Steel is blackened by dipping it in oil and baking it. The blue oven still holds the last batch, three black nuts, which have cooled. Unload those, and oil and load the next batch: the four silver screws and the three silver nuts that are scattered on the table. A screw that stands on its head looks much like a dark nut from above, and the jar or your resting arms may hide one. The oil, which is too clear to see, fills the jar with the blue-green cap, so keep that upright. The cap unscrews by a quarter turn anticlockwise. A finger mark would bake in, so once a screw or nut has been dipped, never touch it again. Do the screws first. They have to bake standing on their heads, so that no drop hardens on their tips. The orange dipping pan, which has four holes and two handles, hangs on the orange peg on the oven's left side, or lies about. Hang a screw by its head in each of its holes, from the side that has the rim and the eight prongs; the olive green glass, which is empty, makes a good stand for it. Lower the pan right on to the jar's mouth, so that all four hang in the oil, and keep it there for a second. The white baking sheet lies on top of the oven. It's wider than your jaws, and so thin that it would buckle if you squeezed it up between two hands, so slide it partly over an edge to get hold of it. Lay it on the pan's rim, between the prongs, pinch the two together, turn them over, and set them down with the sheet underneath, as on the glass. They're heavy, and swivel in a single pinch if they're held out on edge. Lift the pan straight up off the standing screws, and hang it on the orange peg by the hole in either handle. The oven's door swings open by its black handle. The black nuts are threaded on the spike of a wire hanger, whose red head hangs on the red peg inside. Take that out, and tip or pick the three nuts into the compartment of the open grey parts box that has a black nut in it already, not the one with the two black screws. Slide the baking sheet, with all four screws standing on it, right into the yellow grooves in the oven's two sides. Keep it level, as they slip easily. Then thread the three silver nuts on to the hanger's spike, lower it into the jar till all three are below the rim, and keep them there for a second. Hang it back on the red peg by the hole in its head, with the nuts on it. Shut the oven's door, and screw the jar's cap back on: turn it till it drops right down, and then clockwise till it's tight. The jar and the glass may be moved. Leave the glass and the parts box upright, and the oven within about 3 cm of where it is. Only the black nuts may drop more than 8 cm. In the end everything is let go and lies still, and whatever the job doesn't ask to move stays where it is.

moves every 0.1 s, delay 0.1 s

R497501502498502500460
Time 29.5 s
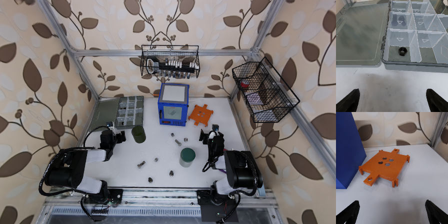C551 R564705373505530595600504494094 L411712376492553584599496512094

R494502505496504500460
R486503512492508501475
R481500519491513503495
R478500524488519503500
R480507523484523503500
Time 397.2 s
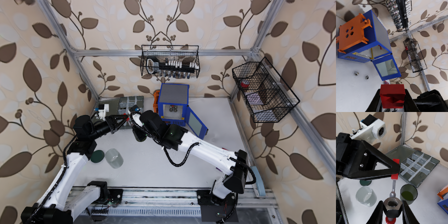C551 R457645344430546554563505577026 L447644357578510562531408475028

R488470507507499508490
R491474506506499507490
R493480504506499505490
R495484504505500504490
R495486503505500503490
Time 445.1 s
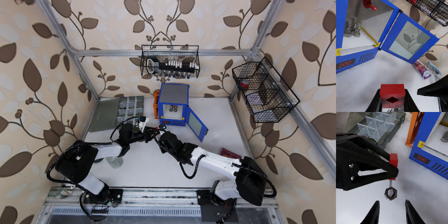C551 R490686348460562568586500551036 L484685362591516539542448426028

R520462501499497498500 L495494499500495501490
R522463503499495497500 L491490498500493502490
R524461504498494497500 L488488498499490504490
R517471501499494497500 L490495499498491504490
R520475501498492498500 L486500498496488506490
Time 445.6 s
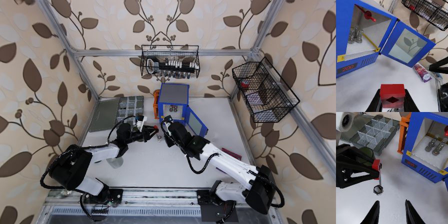C551 R498672350459562567586500552036 L482679362589514544545450426028

R526480502498490497500 L481503496494485509490
R533476506498490498500 L476500493494482510490
R534473507500488499500 L471497492496481510490
R532475504500485499500 L468503491495480511490
R533480504499484499500 L465511491494479513490
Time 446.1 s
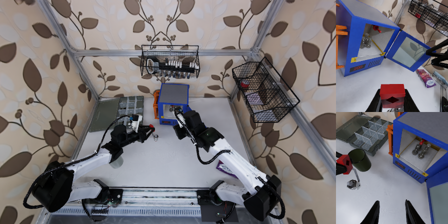C551 R513664357457564564582499557036 L475670358579517559559453434028

R520486498499485499500 L473516495493484512490
R518487498499484500500 L470517494494484512490
R520488500498483499500 L467518492494483513490
R529486506498484500500 L462514486495481513490
R521489503498486500500 L469512489496485511490
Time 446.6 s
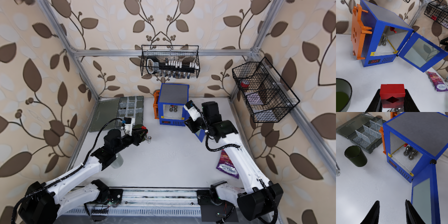C551 R525659361452565559577498564036 L466669354567524570572456446028

R517493499498484500500 L466515491496484512490
R519494498497483501500 L463520493495482514490
R527491503498483501500 L459520489495481516490
R531501505498484501500 L455515490496479516490
R526511501497483502500 L452515491497478518490
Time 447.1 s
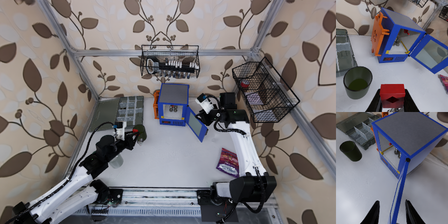C551 R542655368448566554570496572036 L454667348551529581584464460028

R518516497496483502500 L456515494496479517490
R513522497497485503500 L458511494497480517490
R510526497499486503500 L458506494498480516490
R511532497499488504500 L456501493499480516490
R507528496498490504500 L464498495500484513490
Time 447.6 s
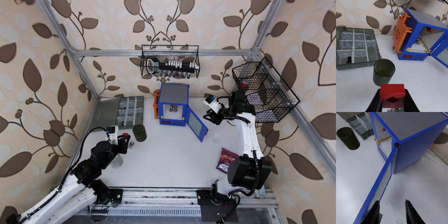C551 R552664370443568546560496580036 L441670345529535589595475479028

R500518496498492505500 L460495492501483514490
R494505495499494505500 L457495490500482515490
R492500494499496505500 L455493488501481516490
R493501494497497506500 L457493489501482515490
R493501494497497506500 L462496489500484515490
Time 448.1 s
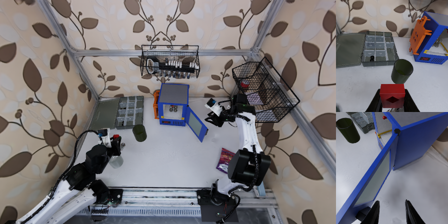C551 R554669371442568544556495582036 L430668341511534593599485494028

R493501493497497506500 L466497490499486513490
R494502493496498505500 L471496491499488512490
R496503494496499504500 L474496493499489511490
R498504496496500502500 L477496493500490510490
R500503498 L478497493500491509490
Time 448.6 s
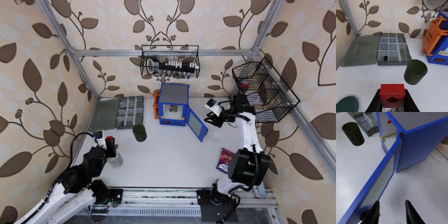C551 R553668369437566542555499584036 L424667339500535594600492503028

L478496493500491508490
L478496494500491508490
L481496495499492508490
L483496496499493507490
L485496496499494507490
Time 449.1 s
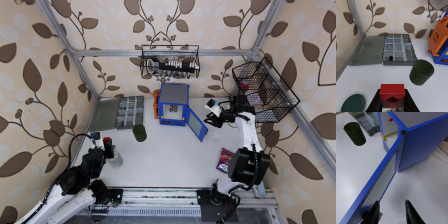C551 R552669369437566540555501584036 L420667338495534594600496507028

L487497497499495506490
L488497497499495506490
L488497497500495506490
L490497498500496505490
L492499499499497504490
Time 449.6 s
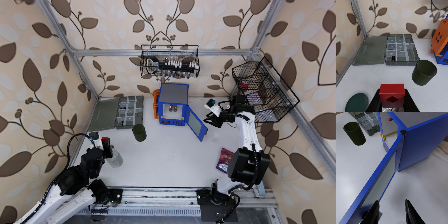C551 R552669369437566540555501584036 L419666337492534594600498509028

L495500499499498503490
hold
hold
hold
L502501501
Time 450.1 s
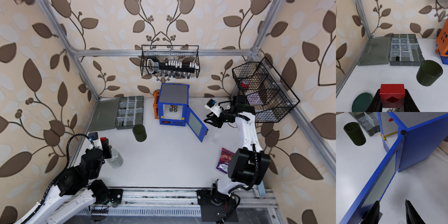C551 R552669369437566540555501584036 L417666337489534593599501512028

L502501501
L502501501
hold
hold
hold
hold
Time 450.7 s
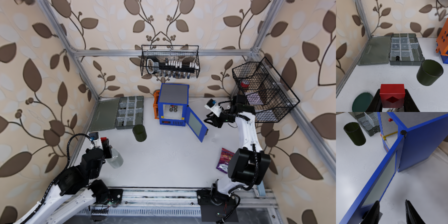C551 R553669369437566541555501584036 L417666337488534593599502512028

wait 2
L500501499502500499490
L500503498
L500507497504500500490
L500513496504500500490
L500520496504499500490
L499522497503499500490
L499522497
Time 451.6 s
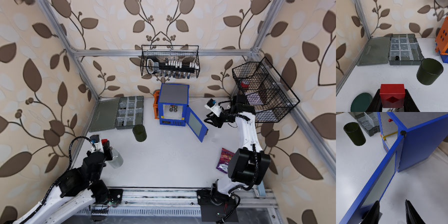C551 R553669369437566541555501584036 L417669336489532594599503510028

L499522497
L500523497
L500525497
L499525496
L499525496
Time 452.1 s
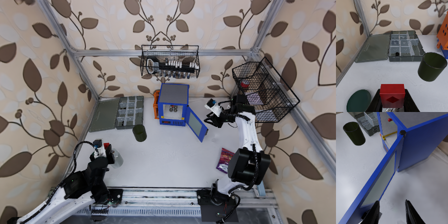C551 R553669369437566541555500584036 L418677334489530595599503510028

L499518497
L498518498
L498518498
L498520497
L498516498
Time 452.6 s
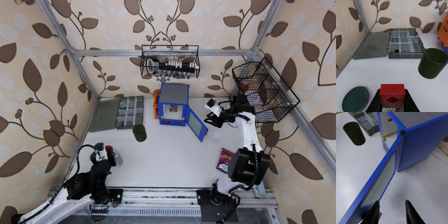C551 R553669369437566541555500584036 L418683334490530595599501511028

L498514498
L498515498
L498517498
L498518497
L497515498
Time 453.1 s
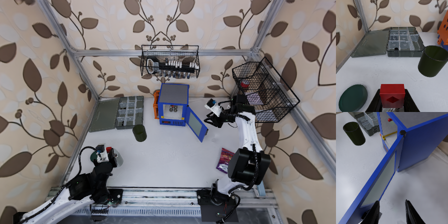C551 R553669369437566541555500584036 L418686333490529595599500511028

L498513498
L497511498
L497510498499499502490
L497510498498499503490
L497511499498499503490
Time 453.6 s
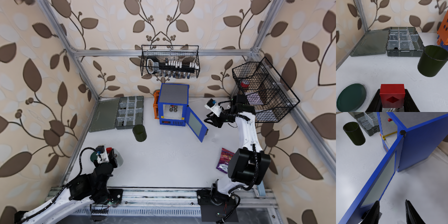C551 R553669369437566541555500584036 L418687333490529595599499511028

L497509499499499503490
L498507499
L499502499
hold
hold
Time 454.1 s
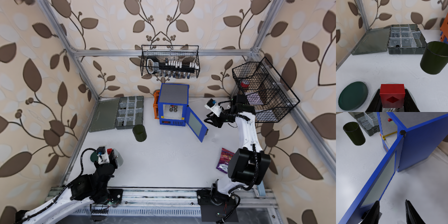C551 R553669369437566541555500584036 L418689333489530595599502511028

hold
hold
hold
hold
hold
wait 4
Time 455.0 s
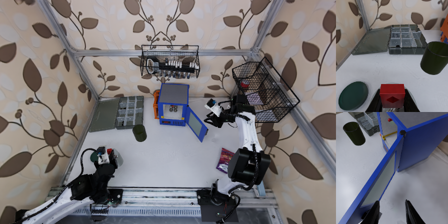C551 R553669369437566541555500584036 L418690332488529595599502512028

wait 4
L500498501
L500497501
L500492502
L501487502
L501480503
L501474504
L501473505
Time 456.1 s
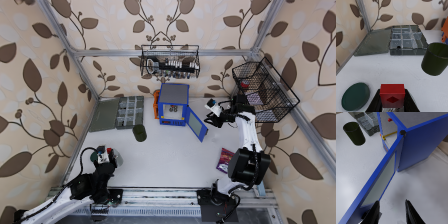C551 R553669369437566541555500584036 L417686333486529595599503513028

L503473505500502498490
L505473506500503498490
L506472506500504497490
L506471506500504497490
L506469506501504497490
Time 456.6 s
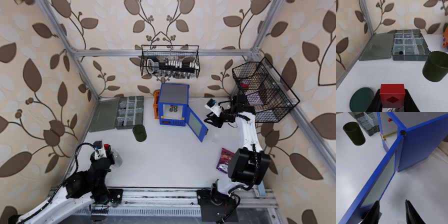C551 R553669369437566541555500584036 L416678334484530594599505515028

L508467506501505497490
L507465507501504497490
L515466511502505497490
L522468515502505497490
L533476520503506497490
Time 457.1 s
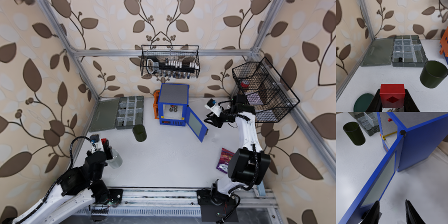C551 R553669369437566541555500584036 L418666338484531594599506515028

L540479523504506495490
L541480522506506494490
L541477523508505492490
L540474523509504491490
L541473525510503491490
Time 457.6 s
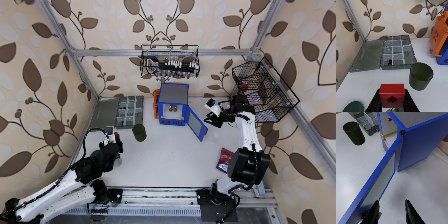C551 R553669369437566541555500584036 L431666345490532594599509508028

L531474519509502492490
L531474519510502492490
L532474520509502492490
L538471523510503491490
L531472518509503491490
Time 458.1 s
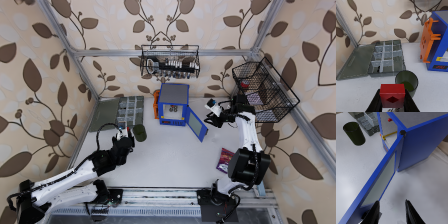C551 R553669369437566541555500584036 L446665354493529595600508505028

L532476518509503492490
L533475519509503492490
L540476524509504493490
L531478518508504493490
L531479517508504492490
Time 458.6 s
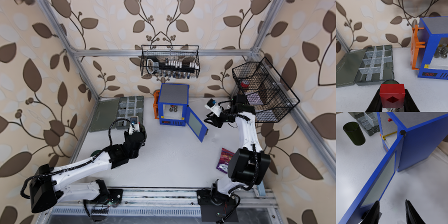C551 R553669369437566541555500584036 L458665360495526596600508503028

L534481518508504492490
L543484523508505492490
L533485517507504493490
L532485517507505492490
L534484518508505492490
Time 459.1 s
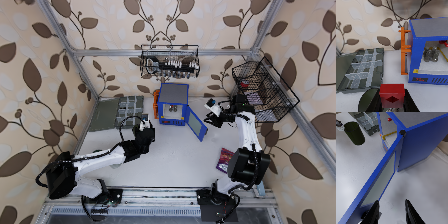C551 R553669369437566541555500584036 L469668367498524597600508501028

L542487523508506492490
L535487517507505493490
L535487517507506492490
L538485518507507491490
L544487522508507491490
